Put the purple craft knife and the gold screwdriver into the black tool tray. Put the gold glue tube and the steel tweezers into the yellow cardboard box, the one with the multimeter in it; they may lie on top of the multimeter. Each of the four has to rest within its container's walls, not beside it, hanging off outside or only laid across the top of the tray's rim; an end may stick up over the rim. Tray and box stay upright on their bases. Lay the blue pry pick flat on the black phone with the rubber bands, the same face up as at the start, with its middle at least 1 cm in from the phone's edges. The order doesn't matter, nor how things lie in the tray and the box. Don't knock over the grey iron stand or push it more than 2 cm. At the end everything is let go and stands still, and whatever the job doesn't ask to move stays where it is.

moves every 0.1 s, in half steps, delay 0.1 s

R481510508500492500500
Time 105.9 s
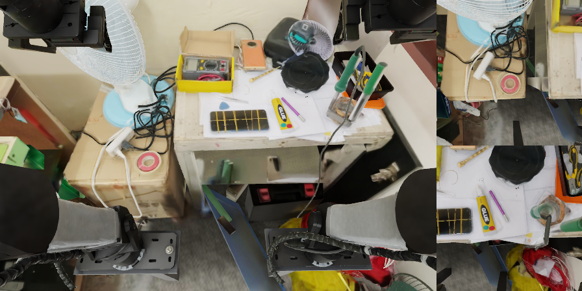C559 R567562336501588548600499500094 L445565337500589545600500500094

R464518513498484501500
R438536528498466501500
R422546541498452501500
R412558555498442501480
R412564564499434503480
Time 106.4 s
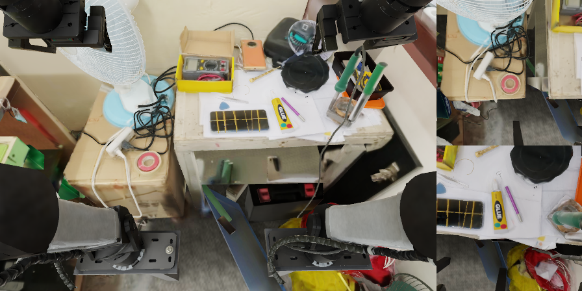C559 R556570340492590542598500520084 L445565337500589545600500500094

R415568572502430504473
R417568573504428505483
R418570575504426505475
R420570574504424505484
R421568576502422506476
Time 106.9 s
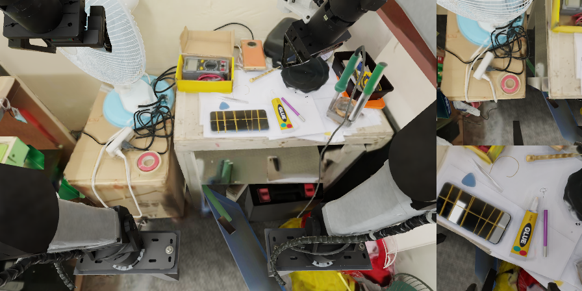C559 R542587353475592530582503558042 L445565337500589545600500500094

R421564576503422507484
R419554576507420508491
R419554570507420508500
R426558556505428507500
R433566543502436506500
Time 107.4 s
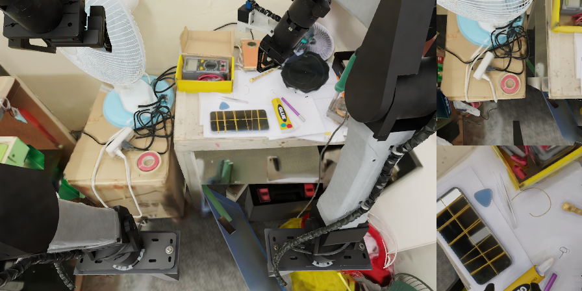C559 R530603369465593514548505587026 L445565337500589545600500500094

R450570520500452506500
R461568511500464506500
R472554505501476508500
R478550500500484506500
R481536495499490507500
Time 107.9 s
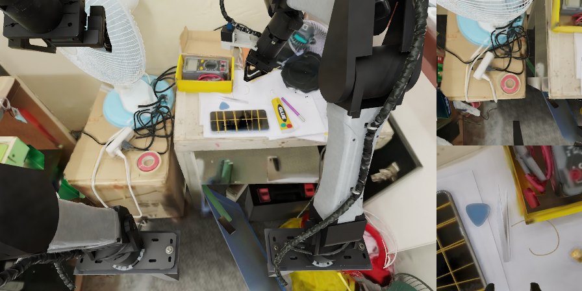C559 R525615372463593508530504595026 L445565337500589545600500500094

R482522494497492508500
R482510494497494508500
R484508492496494506500
R485510491494494507500
R485510489494494507500
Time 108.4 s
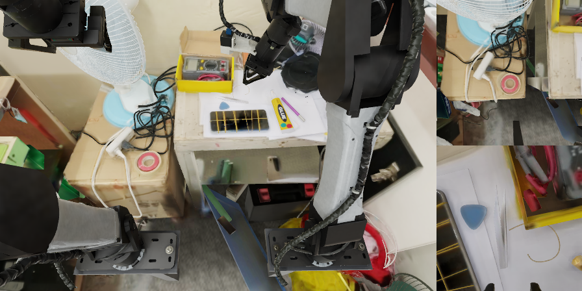C559 R524617373463592509529503596026 L445565337500589545600500500094

R485510489494496507500
R485510489493496505500
R485510489493496505500
R486510486492496506500
R487510488492496506500
R487510488492496506500
R487508488493496505500
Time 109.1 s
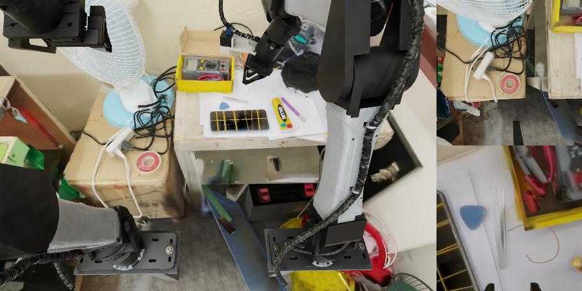C559 R524617373463592509528503596026 L445565337500589545600500500094

R487506488493496505500
R487506488494496507500
R487506488494496507500
R486528486493496505500
R486550486493496505500
R486562486493496505500
R485560489494496507500
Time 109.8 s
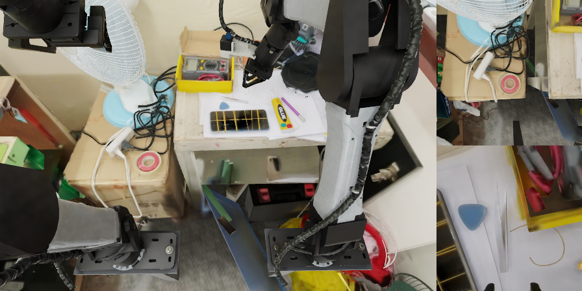C559 R524622372463593507528504596026 L445565337500589545600500500094

R483540496496496506500
R483522496499496507500
R485510495499496507500
R485508491496496506500
R485506489494496507500
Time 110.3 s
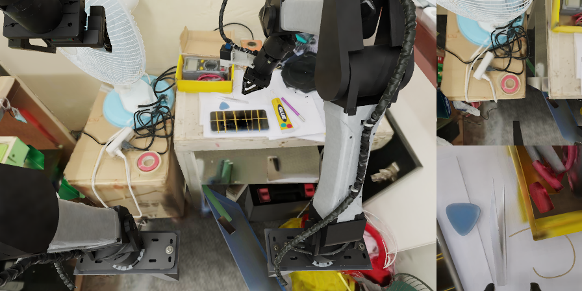C559 R524626373463592508528503596026 L445565337500589545600500500094

R485506489494496507500
R485506489494496507500
R485506489494496507500
R485506489494496507500
R484506487494496507500
R487506488493496505500
R491506489494498502500
R494506492
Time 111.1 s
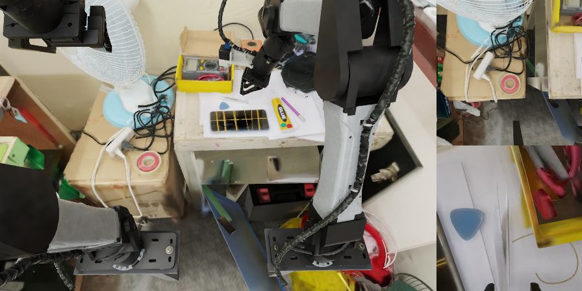C559 R523626372461592507527504596026 L445565337500589545600500500094

R496504491
R496504491
R497504493
R497504493
R497504493
R496504491
R496504491
R497504493
R497504493
R497504493
R497502493
R497502493
R499520498499496503500
R501538502502496504500
R504550494497496503500
R505552487494498502500
R505552487492498501500
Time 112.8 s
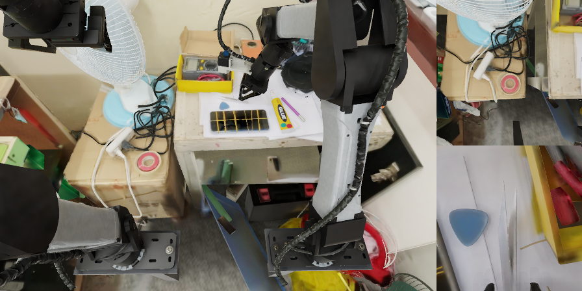C559 R522633370460592503525508596026 L445565337500589545600500500094

R505552487489498500500
R505540491491500499500
R506540493492500497500
R508540493493500494492
R508542493493500494492
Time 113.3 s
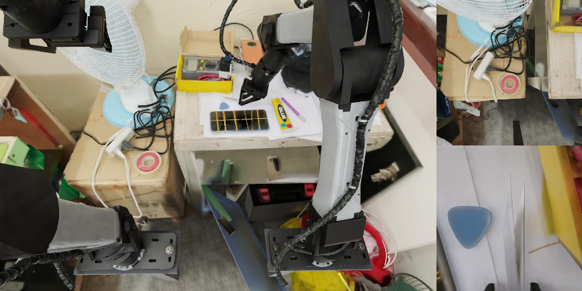C559 R522634369457590501525510596023 L445565337500589545600500500094

R510542494493500494489
R510542498497500493493
R513542499497500493492
R514542498496500491495
R514534498498500490500
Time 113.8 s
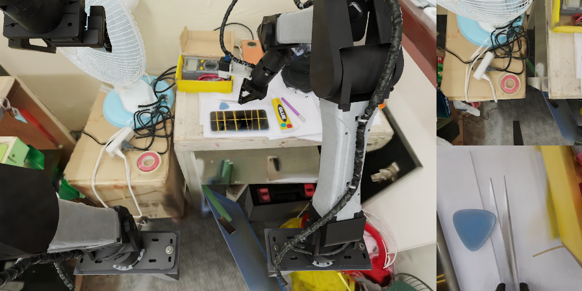C559 R521634369456590501525511596011 L445565337500589545600500500094

R513528501500500489500
R510462509509500490500
R506394515518500491500
R501374508516500491500
R496362500517502493500
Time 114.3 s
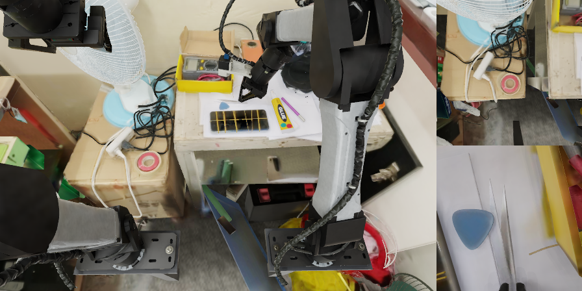C559 R521629371458591503524508597007 L445565337500589545600500500094

R498408494511502495500
R504462488500504494500
R510506492495504493500
R512522497493504494500
R509522501495504493500
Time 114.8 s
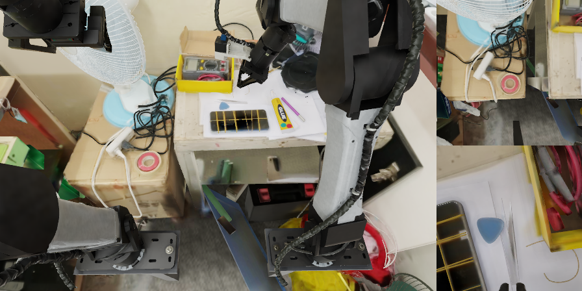C559 R520619370458590506523505597007 L445565337500589545600500500094

R509520501496504495500
R509510501498504494500
R509504501500504496500
R510504503500504496500
R510504503500504496500
R510504503500504496500
R510504503500504496500
R509504501500504496500
R507502501
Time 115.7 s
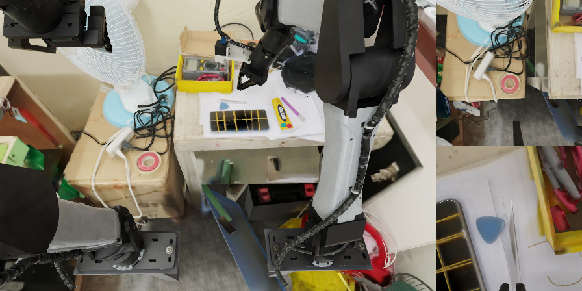C559 R520621370459591504524507597007 L445565337500589545600500500094

R507502501
R505500502
R505498502
R505498502
R505498502
R505498502
R505498502
R503498501
hold
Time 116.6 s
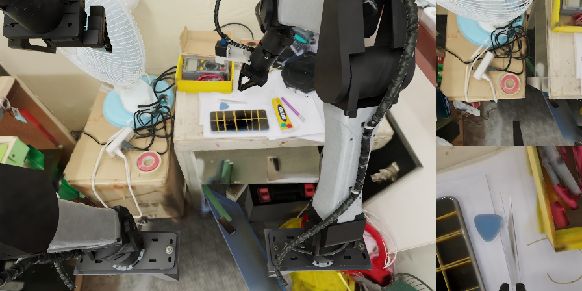C559 R521622370460591504525506597007 L445565337500589545600500500094

hold
hold
R497476499503512497500
R491454499507524495500
R483454496505550487508
R474454494504572483508
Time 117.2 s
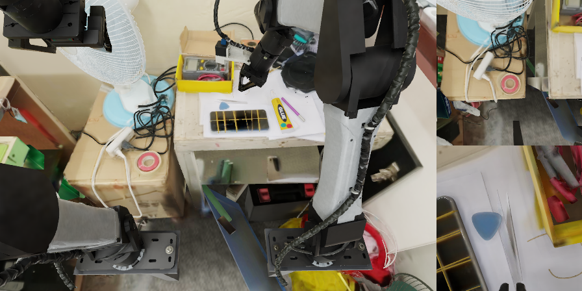C559 R520621369464593507535507594010 L445565337500589545600500500094

R470470495497592477519
R473490498490604476515
R480500499483612475521
R484500498479616476514
R487498499478612479507
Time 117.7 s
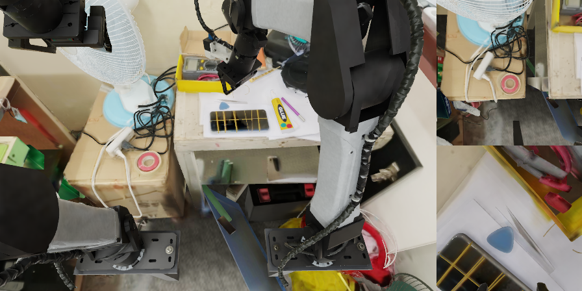C559 R512618366485598514579504561042 L445565337500589545600500500094

R490502491475606480500
R497520486476588484500
R500536485479572487500
R505546485487548490500
R503546492493530492500
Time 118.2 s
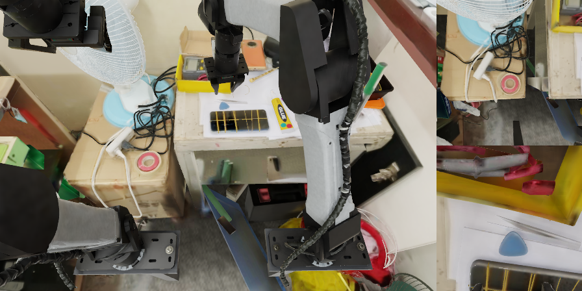C559 R510622365497600505599502514042 L445565337500589545600500500094

R501530497498516494500
R500520500500508496500
R499512503
R499508503
R499506503
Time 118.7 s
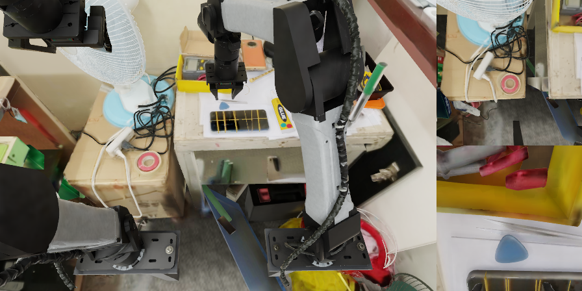C559 R510625364499600503600501506042 L445565337500589545600500500094

R499506503
R499506503
R499506503
R499506503
R499504503
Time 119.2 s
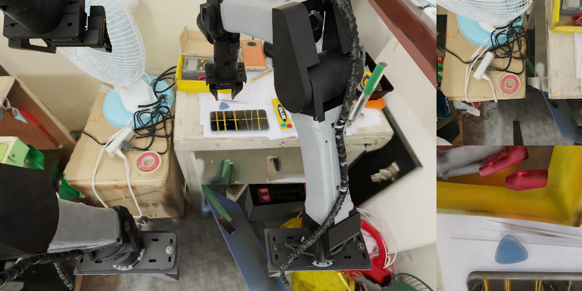C559 R510626364500600503600500507042 L445565337500589545600500500094

hold
hold
hold
hold
R497518508503500503500
R491536515508500503500
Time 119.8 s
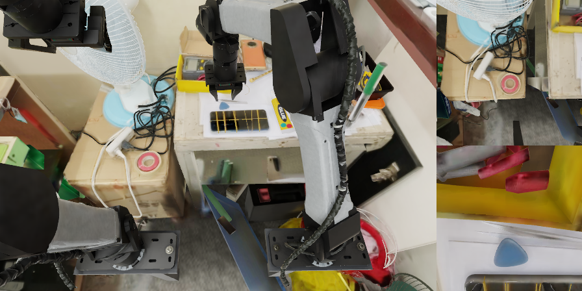C559 R510626365500600504600500507042 L445565337500589545600500500094

R495548504503500503500
R503552492497500499500
R506552489492500497500
R506552489490500496500
R504538490492500497500
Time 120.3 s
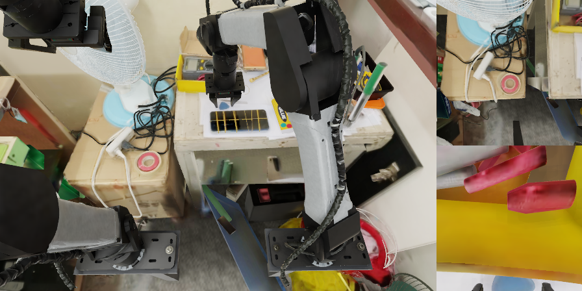C559 R510635364501600503600499507042 L445565337500589545600500500094

R504530490493500499500
R503518492496500500482
R502508495498500501482
R504508494497500499490
R506508493497500499494
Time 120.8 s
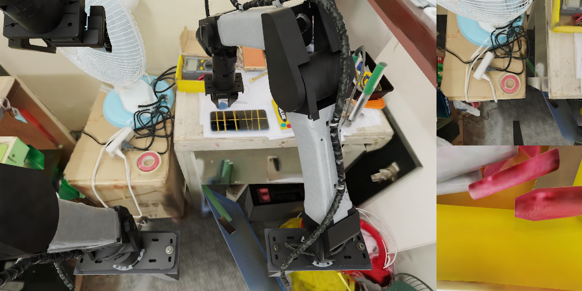C559 R509635365500600504600500507030 L445565337500589545600500500094

R506508493497500499494
R506508493497500499494
R507450495503500501504
R506392498506500504500
R506370498508500503500
R504356500509500505500
R507400495506500504500
R510452487500500500500
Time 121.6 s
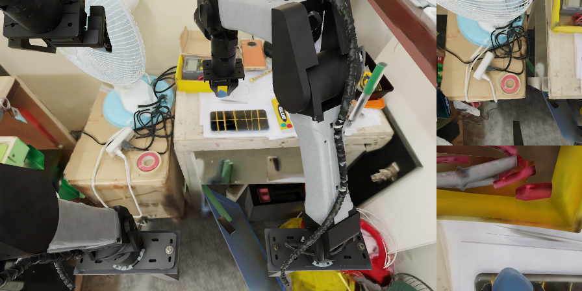C559 R508620366498600508600501507030 L445565337500589545600500500094

R513498484494500496500
R510516487492500497500
R508514493495500498500
R508512493
R506508493
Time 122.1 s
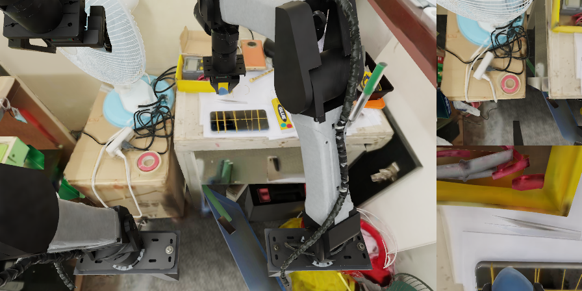C559 R509621365500600505600500507030 L445565337500589545600500500094

R505504496
R504502498
R504502498
R504502498
R504502498
R504500498
R504500498
R504502498
R504502498
R504502498
R504502498
R506486482508500503500
R506472467520500507500
R506478452525500509500
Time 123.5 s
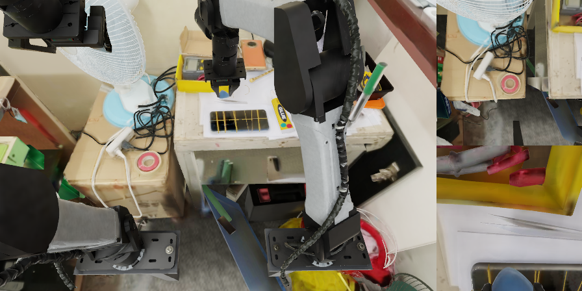C559 R511625360501600502600499507030 L445565337500589545600500500094

R495470461534500514500
R483480479524500512500
R481500486509502505500
R480512498496502502500
R484526493487502499500
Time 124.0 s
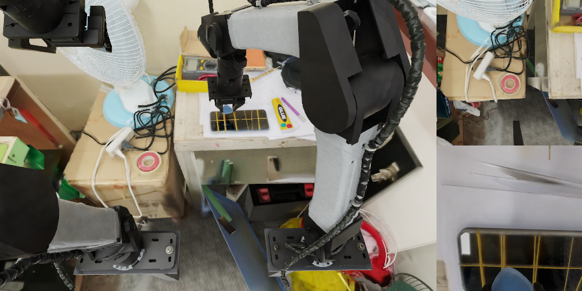C559 R511625352499600509600501508030 L445565337500589545600500500094

R489536494487502499500
R490532496492502501500
R491510499
R494500502502502504500
R494498500
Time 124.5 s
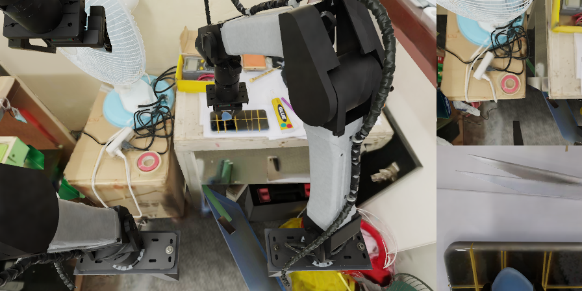C559 R511631352501600504600498507030 L445565337500589545600500500094

R495500498
R495498498
R494500496
R494498496
R494498496
R496498495
R494498496
R494498496
R494498496
R494498496
R494498496
R496498495
R497498497498500501514
R497498497498500501512
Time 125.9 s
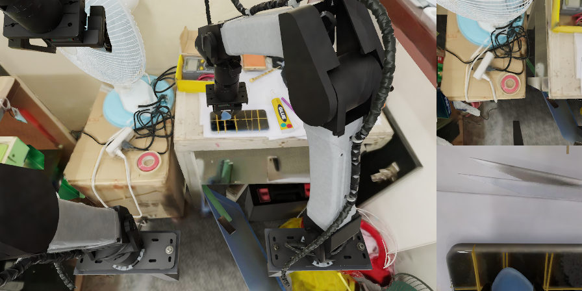C559 R511631352501600504600499506034 L445565337500589545600500500094

R497498499500500500508
hold
hold
hold
R495478509498494501500
R491458519497490499500
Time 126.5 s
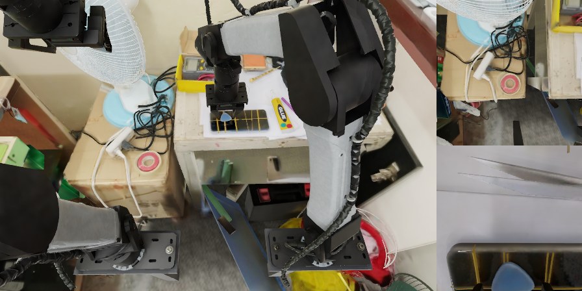C559 R510631352501600504600499506042 L445565337500589545600500500094

R500454530498468496500
R510462530498446494500
R528468527507420495483
R538466530517404499483
R541462537525394509478
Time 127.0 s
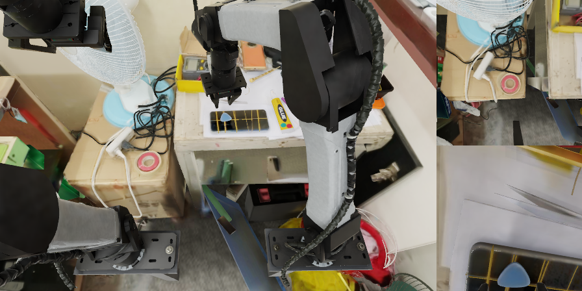C559 R511625358500600506593498536026 L445565337500589545600500500094

R534452547534390519487
R521442556536386531487
R513444557534384536493
R509464548525388535500
R505476539519394535500
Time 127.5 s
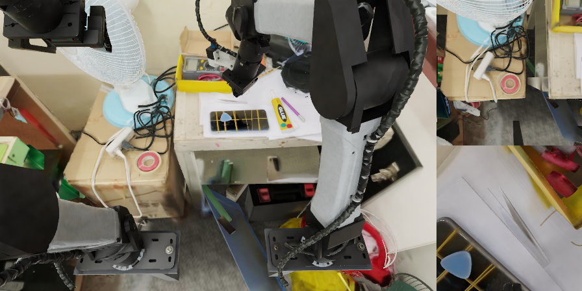C559 R519621365480597512556502583003 L445565337500589545600500500094

R497496534515408531500
R497522519509422527500
R494534502506444519500
R493532499504462516500
R492514501505478513500
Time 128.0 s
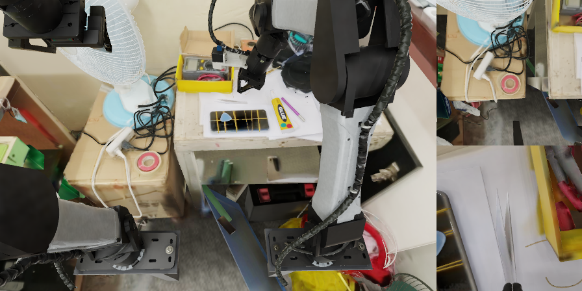C559 R520625370464593505518502598003 L445565337500589545600500500094

R494506500504486509500
R498502501503492507500
R500500500500494506500
R499502498500496506500
R499500498500496506500
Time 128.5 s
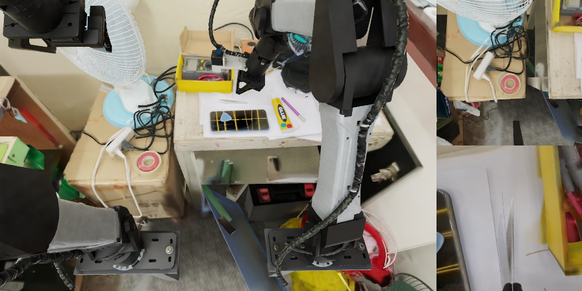C559 R519626370463593505514500599003 L445565337500589545600500500094

R500518506502496510500
R501534513505494513500
R502546506501494513500
R505548496497496508500
R501534493497496508500
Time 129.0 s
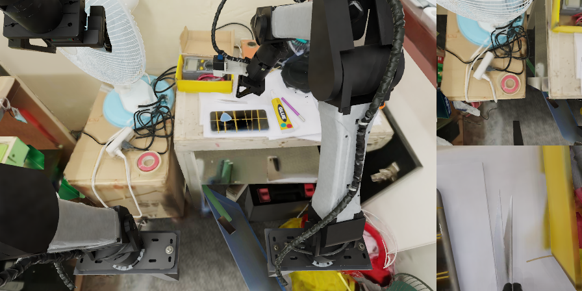C559 R520633370461592504513501599003 L445565337500589545600500500094

R500522496497496508500
R502508510500502504500
R506504519501508502500
R509502527503512501500
R511502532502514499500
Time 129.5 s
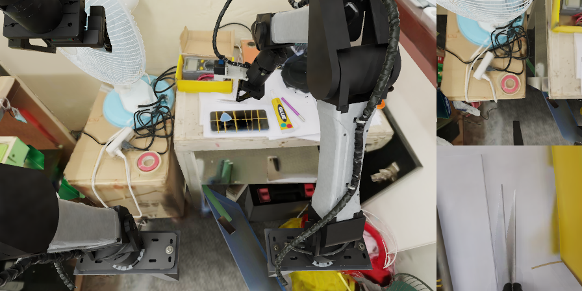C559 R520634371460591504514502599003 L445565337500589545600500500094

R512500534504514498500
R514496535504514498500
R513494527504512500500
R514490523504510500500
R511488517504506500500
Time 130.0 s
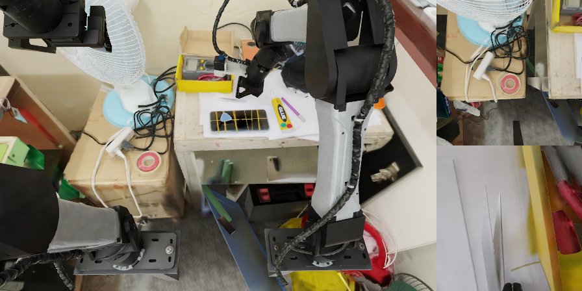C559 R520634374460592507520501598003 L445565337500589545600500500094

R509486516504504500500
R506470508
R501454502
R502440499504502500511
R502426499507502501511
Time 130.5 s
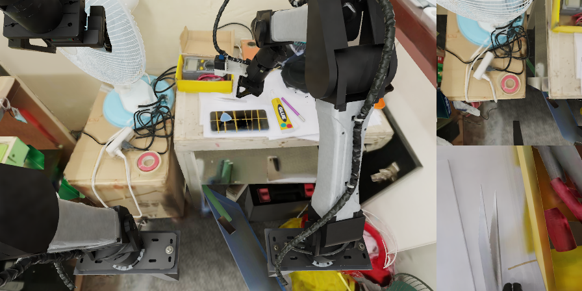C559 R520634374461592506521502598007 L445565337500589545600500500094

R503430503507500501519
R502440506507500501513
R502462504504500500507
R503476501
R503478501
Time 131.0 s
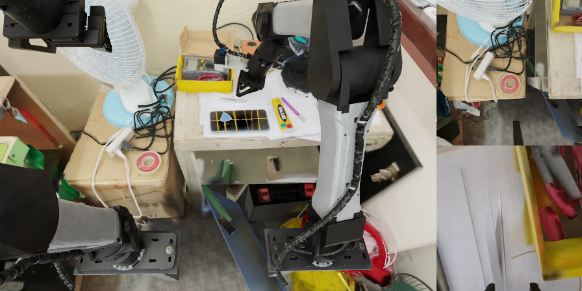C559 R520629373461592506521502598026 L445565337500589545600500500094

R503478503
R503478501
R503478501
R503478501
R503478501
R503478501
R503478501
R503480501
R503484501
R503494501
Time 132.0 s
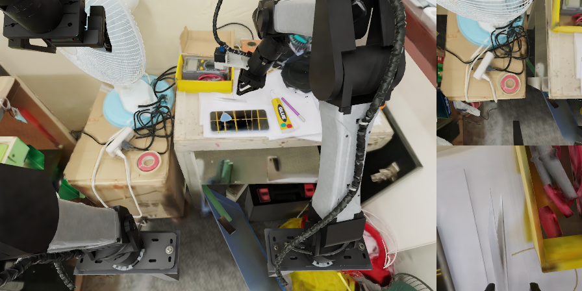C559 R520627373461592508521500598026 L445565337500589545600500500094

hold
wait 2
R492514506506484504500
R483526511514470507500
R483540505509470507500
R485554495500478506500
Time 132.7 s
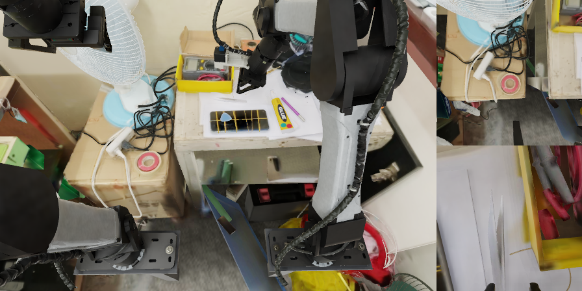C559 R520626375460591510513495599026 L445565337500589545600500500094

R490554491496486506500
R492550490493492505500
R491538493493494505500
R490532497493496505500
R492532497493496505500
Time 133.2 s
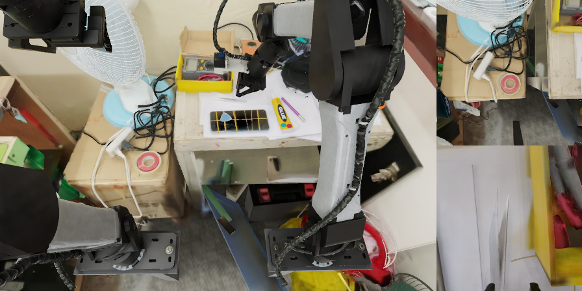C559 R520629374460591508509495599026 L445565337500589545600500500094

R492532497493496505500
R490530497493496505500
R490530497493498505500
R492530497493498505500
R492528497494498507500
R492528497494498507500
R490530497493498505500
R490530496493496505500
R491530495493498505500
R492530497493498505500
R493540494491498504500
R494550492489498505500
R494556490486498503500
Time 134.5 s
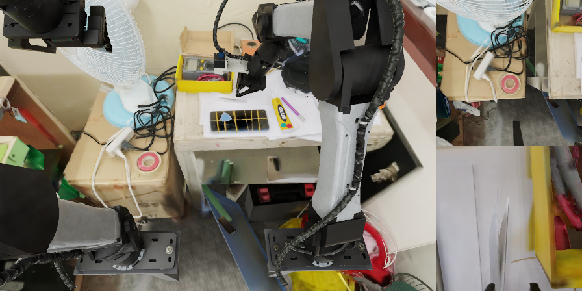C559 R520630374459591508509495600026 L445565337500589545600500500094

R493560488486498503500
R493556488486498503500
R493552488486498503500
R495550487488498503500
R495548487488498503500
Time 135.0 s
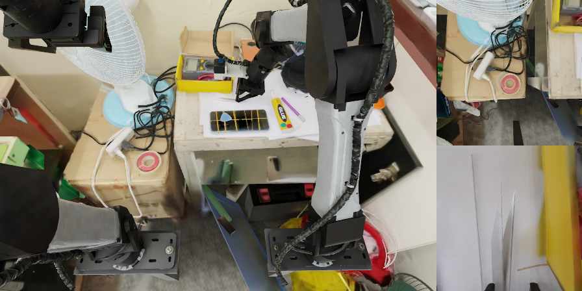C559 R520634373460591504508499600026 L445565337500589545600500500094

R495548489488498503493
R495550487488498503493
R495550489488498503489
R498548490490498502493
R498548490489498500500
